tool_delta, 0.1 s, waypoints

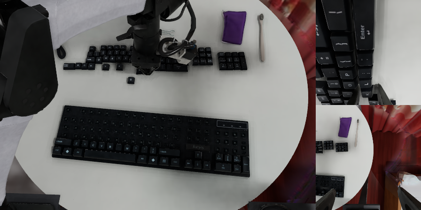R 349 240 243, -1 89 46, 100 3 -4, 92. L -35 522 349, -2 100 -1, -4 -2 -100, 25. Camera 535, -2 91 42, 100 2 0

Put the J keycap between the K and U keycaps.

R500500500500500500500 L504496481501501500499
